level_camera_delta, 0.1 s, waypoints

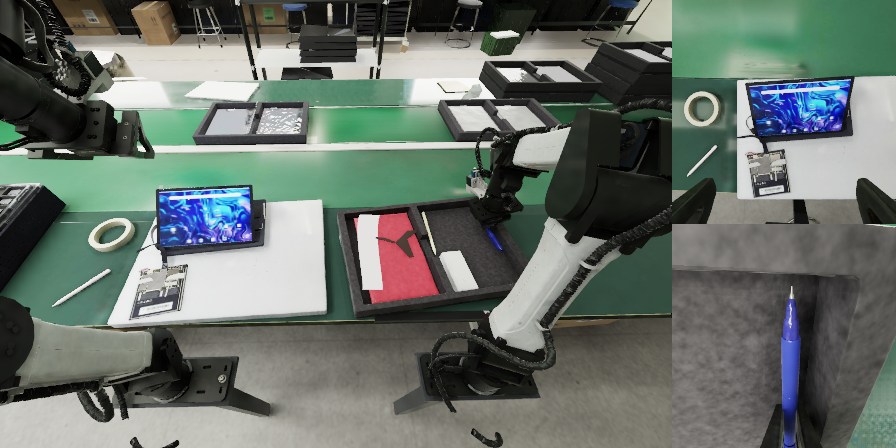R 397 553 436, 21 98 5, 96 -21 18, 8. L -354 264 357, -3 87 49, 100 1 5, 94. Camera 588, 0 78 62, 100 0 0

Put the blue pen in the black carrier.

R498503498498500500493 L500500500
